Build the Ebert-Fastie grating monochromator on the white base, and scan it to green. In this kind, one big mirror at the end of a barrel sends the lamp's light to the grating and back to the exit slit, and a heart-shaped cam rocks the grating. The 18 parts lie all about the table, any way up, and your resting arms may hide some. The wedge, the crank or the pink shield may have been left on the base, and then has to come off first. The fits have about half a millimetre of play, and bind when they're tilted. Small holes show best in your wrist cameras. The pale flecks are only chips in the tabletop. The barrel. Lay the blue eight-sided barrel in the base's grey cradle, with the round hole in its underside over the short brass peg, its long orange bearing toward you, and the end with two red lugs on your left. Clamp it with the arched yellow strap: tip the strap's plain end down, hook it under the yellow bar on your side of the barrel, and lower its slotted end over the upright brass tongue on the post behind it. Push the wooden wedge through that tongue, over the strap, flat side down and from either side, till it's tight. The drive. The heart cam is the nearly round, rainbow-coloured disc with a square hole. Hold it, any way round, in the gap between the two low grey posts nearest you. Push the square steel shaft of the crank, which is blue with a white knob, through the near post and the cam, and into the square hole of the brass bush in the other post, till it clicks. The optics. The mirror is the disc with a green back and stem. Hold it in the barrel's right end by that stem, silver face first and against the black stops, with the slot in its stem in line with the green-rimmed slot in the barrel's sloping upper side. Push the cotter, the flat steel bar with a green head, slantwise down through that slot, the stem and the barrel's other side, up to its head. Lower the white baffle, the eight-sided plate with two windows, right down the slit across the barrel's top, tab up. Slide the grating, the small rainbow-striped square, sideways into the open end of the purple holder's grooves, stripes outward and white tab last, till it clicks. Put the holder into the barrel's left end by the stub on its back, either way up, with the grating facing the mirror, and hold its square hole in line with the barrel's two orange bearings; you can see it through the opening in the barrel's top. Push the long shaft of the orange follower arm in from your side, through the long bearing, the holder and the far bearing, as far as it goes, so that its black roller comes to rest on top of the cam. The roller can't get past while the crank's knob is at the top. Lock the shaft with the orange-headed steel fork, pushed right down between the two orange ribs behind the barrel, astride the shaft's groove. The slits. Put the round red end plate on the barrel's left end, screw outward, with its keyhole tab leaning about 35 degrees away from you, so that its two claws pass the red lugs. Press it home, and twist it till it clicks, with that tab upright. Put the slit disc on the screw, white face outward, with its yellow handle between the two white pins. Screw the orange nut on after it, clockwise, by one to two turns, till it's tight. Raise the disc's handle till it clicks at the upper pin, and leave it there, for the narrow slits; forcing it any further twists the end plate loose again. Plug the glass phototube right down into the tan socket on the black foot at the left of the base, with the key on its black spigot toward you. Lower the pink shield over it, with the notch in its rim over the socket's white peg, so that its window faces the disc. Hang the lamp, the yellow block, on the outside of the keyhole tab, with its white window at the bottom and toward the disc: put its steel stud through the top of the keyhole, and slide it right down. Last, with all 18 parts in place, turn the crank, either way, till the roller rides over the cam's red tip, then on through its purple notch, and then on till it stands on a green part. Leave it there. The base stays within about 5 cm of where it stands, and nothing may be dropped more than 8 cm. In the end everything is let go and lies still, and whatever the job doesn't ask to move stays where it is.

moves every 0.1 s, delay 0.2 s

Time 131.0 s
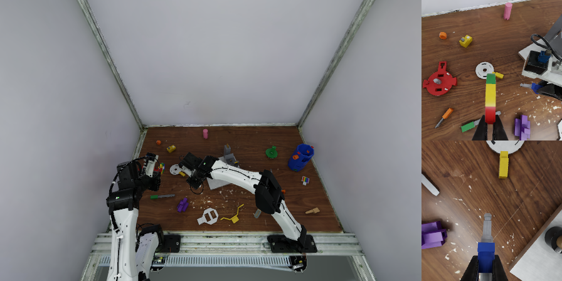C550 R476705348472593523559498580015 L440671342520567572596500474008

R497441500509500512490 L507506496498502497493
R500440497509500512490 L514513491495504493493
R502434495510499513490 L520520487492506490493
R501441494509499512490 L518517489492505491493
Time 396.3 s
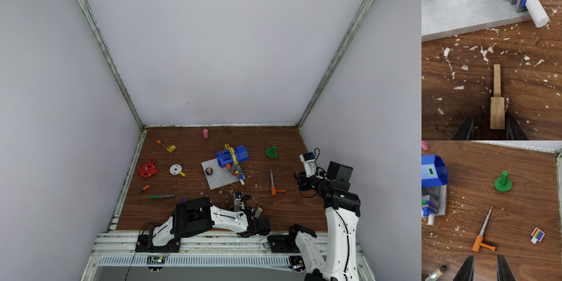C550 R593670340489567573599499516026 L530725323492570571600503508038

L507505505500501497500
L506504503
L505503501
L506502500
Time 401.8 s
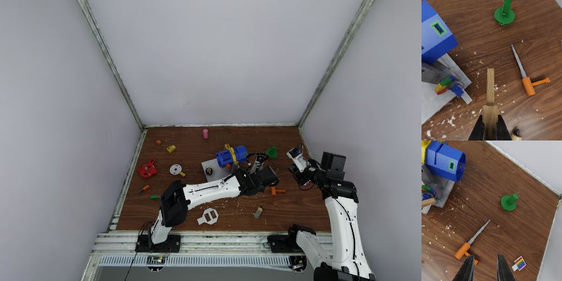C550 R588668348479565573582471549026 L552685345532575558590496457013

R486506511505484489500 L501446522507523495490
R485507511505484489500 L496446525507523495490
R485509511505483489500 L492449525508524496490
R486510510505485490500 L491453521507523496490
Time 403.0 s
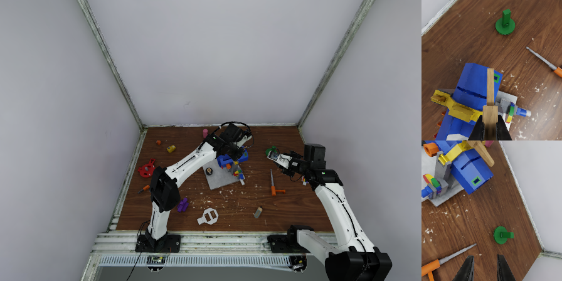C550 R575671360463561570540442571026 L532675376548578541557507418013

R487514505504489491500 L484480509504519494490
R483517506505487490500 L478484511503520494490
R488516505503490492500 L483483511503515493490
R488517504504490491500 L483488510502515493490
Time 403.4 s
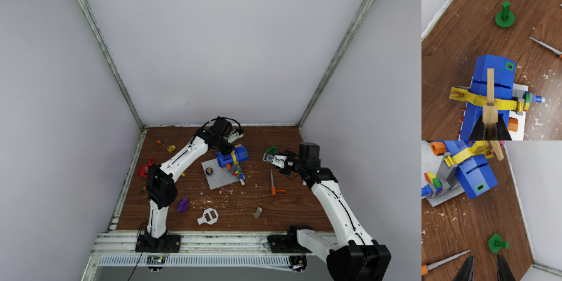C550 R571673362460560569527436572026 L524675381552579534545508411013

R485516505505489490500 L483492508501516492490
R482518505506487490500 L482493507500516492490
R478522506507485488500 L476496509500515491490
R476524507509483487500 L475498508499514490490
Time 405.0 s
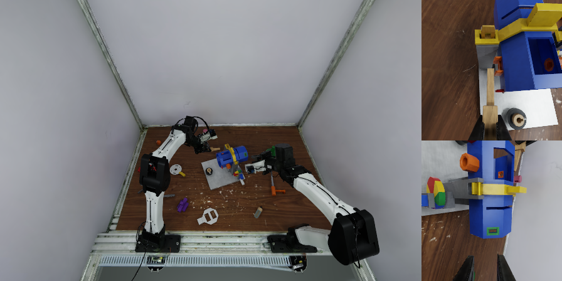C550 R553685370448557563483420558026 L496693392565575510524493403013

R501511495 L519490504502503492490
R501510495 L521487504502502492490
R501510495 L522484505503502492490
R501511495 L519481505504502492490
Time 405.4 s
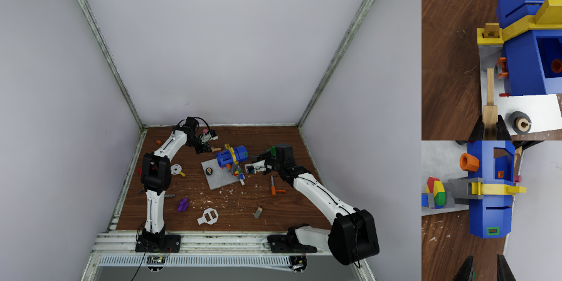C550 R553685370448557563483420558026 L498696393565575510523493403013

R501511495 L516480506504502492490
R501510495 L513480505504502492490
R501511495498500498500 L512480505504502492490
R501511495 L512480504504502492490
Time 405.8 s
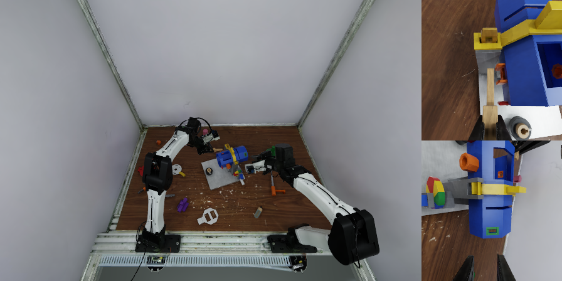C550 R553685370448557564483420557026 L500697393566575509523492403013

R501511495498500498500 L512480504504502492490
R501511495 L512480504503502492490
R501511495498500498500 L512481503503502493490
R501509496 L511481503503502493490
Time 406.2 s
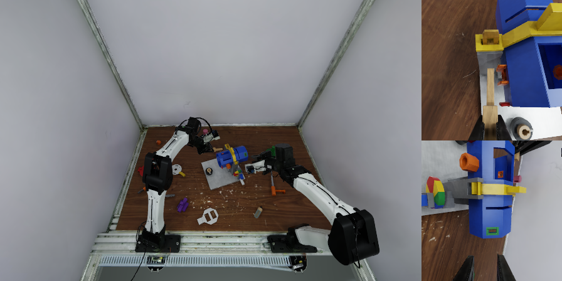C550 R553685370448557563483420557026 L500697393566575510523493403013

R501505497 L511480503503502493490
R500503498 L511480503503502493490
R500503498 L511480503503502493490
R500503498 L511481502503502493490
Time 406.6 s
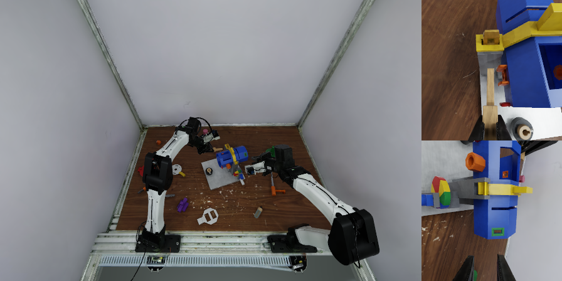C550 R553687369448558563482421558026 L500697393566575510523493403013

R501503498 L511481502503502493490
R501503498 L510483501502502493490
R500502498 L510484501502501493490
R500502498 L510484501502501494490
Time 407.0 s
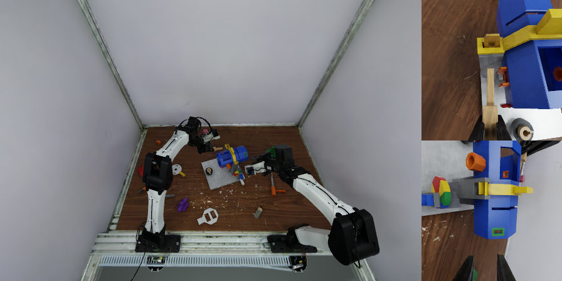C550 R553687369448558563482421558026 L501696394566574511523493403013

R500502498 L509485501502501494490
R501502498 L509485501502502494490
R501502498 L509485501502502494490
R501502498 L509485501502502494490
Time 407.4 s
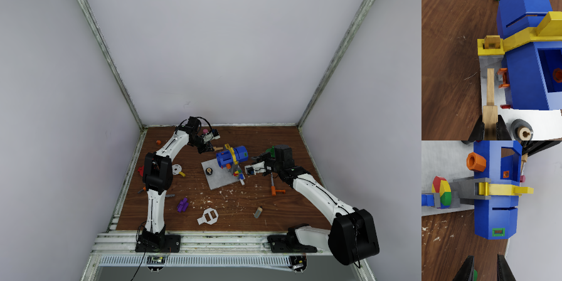C550 R553687369448558563481421558026 L501696394567574511523493403013

R501502498 L509485501502502494490
R501501499 L509485501502502494490
R500501499 L509486501502502494490
L507488500502502495490
L505492500502501497490
L504494500
L503494500
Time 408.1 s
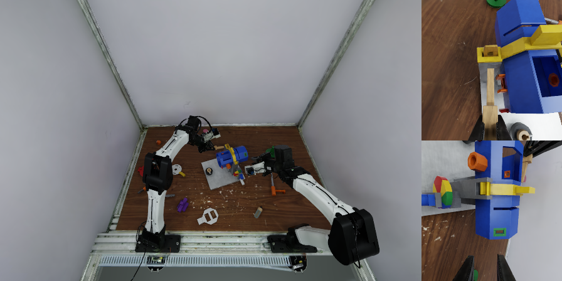C550 R553687369449559563481421559026 L502693394569571510522493403013

L503494500
L503494500
L503494500
L503494500
L502494500
L502494500
L502494500
L502495500
L502495500
L502495499
L501495499
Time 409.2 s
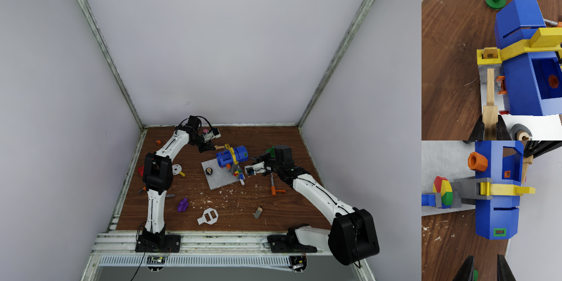C550 R553687369449559563481421559026 L503693394570571511522493403013

L501495499
L501496499
L501495499
L501496499
L501496499
L501495499
L500496499
L500496499
L500496499
L503496499501501498490
L506496500
L508498500
L509500501
L508501502
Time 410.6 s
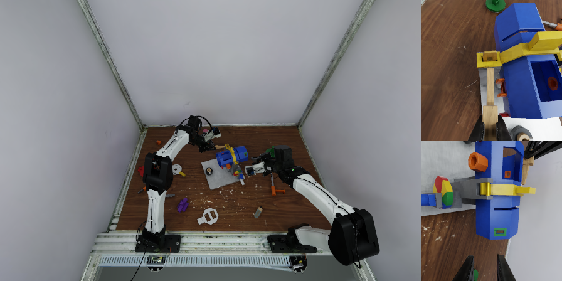C550 R553687369449559563481421559026 L504693394571570511521494402013

L505502503
L502502503
L501502503
L501503503
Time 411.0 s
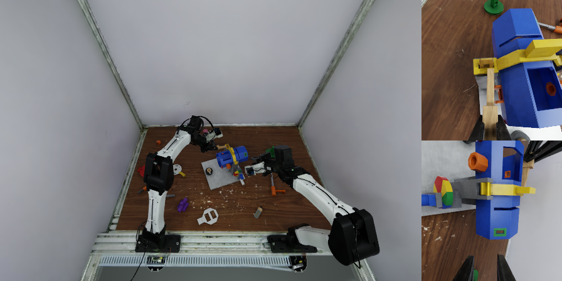C550 R553687369449559563481421559026 L506692394571569511520494402013

L501503503
L501503503
L501503502
L501502502
L501502502
L500502501
L500502501
L500502501
L500502501
L500502501
L500502501
L500502501
L500502501
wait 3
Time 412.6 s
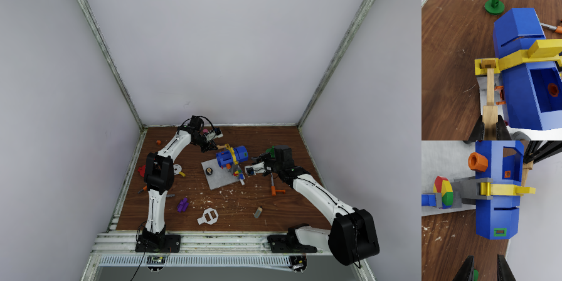C550 R553687369449559563481421559026 L506693395571569511521494402013

L502500501
L503500502
L504501502
L505502501
L505502501
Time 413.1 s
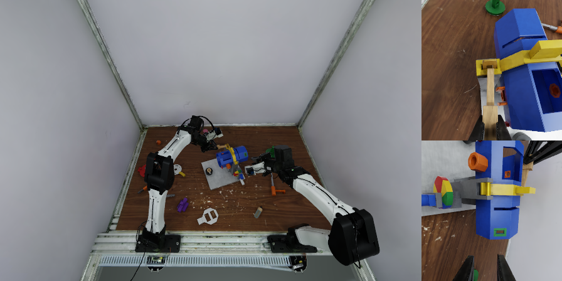C550 R553687369449559563481421559026 L506693395571569511521494402013

L504501502
L503501503
L502500504
L501501504
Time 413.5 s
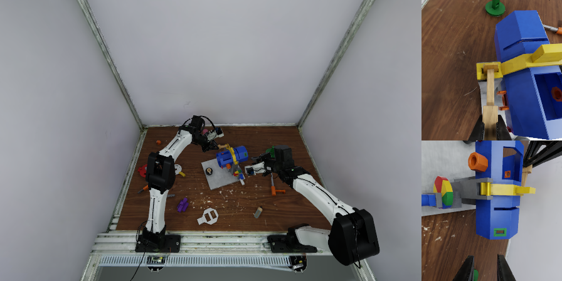C550 R553687369449559563481421559026 L507693396572569511520494402013

L501501503
L501501503
L501501503
L502501503
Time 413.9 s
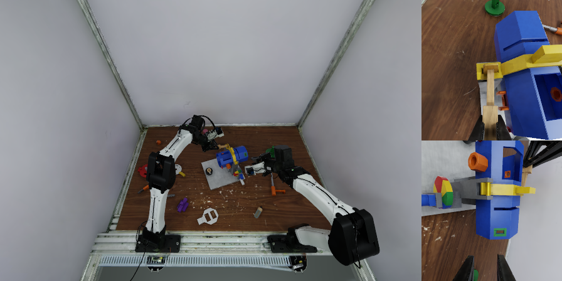C550 R553687369449559563481421559026 L507693396571569510520493402013

L502501504
L501501504
L501501503
L501501503
L501501503
L501501504
L501501503
L501501503
L501501503
L500501503
L500501504
L500501505
L500501506
L500501507
L500501508
L500501508
L500501508
L500501508
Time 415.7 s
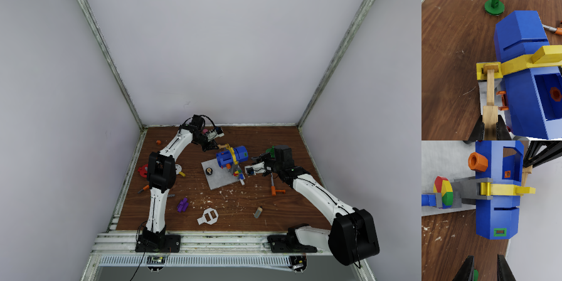C550 R553687369449559563481421559026 L507693396571570509520492402013

L500501507
L500501507
L501501504
L502501501
L502501501
L502502501
L501501501
L501501501
